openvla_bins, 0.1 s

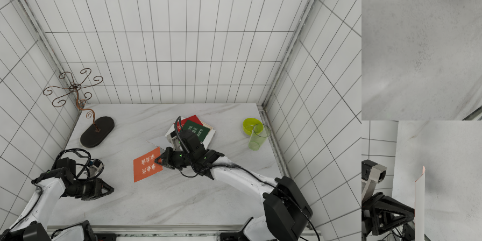R -92 160 762, -85 18 50, 52 44 73, 1. L -288 286 785, 66 31 69, 75 -40 -53, 14. Camera 876, 0 -65 -76

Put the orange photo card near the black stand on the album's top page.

132 121 127 129 130 132 0 127 125 128 131 124 129 43
